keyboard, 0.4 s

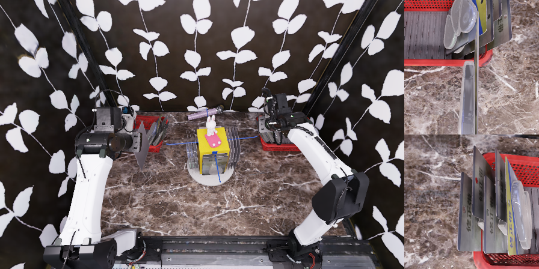R 287 631 575, 8 74 67, 99 -12 1, 19. L -244 576 438, 5 77 63, 100 0 -8, 3. Camera 874, 1 78 63, 100 -1 0

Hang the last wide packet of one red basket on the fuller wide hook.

R> d18 f13 w20 e1 l1 L> d38 f26 s6 q4 x3
